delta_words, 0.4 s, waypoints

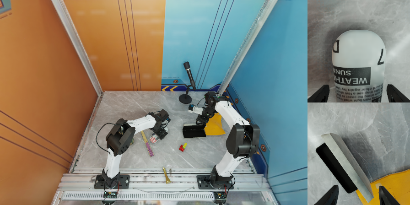R 315 752 487, -20 97 13, 49 -2 87, 58. L 36 851 435, 15 98 12, 67 -1 -75, 82. Camera 880, 0 76 65, 100 0 0

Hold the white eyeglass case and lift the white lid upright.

R down 35 near 4 tipaway 2 ccw 33 tipleft 1 close 5 L left 1 down 11 near 2 tipnear 1 tipleft 1 close 18
